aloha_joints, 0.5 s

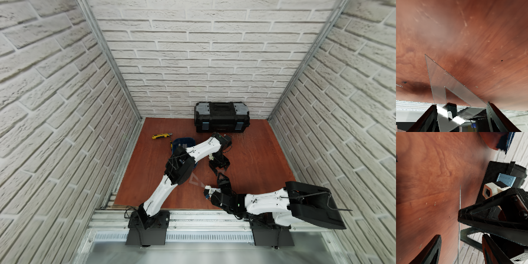R joints 77 89 24 9 59 -51, 199 -77 65, 89 10 -44, 41 25 88, 48. L joints -49 138 119 -76 25 -75, 240 -79 57, -38 -22 -90, 46 -89 2, 62. Camera -48 65 799, 63 0 -78, 0 -100 1
[-0.854, 2.408, 2.074, -1.327, 0.435, -1.305, 0.70, 1.350, 1.552, 0.425, 0.160, 1.023, -0.885, 0.54]

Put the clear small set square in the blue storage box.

[-0.854, 2.408, 2.074, -1.327, 0.435, -1.305, 0.63, 1.350, 1.551, 0.425, 0.160, 1.023, -0.885, 0.29]
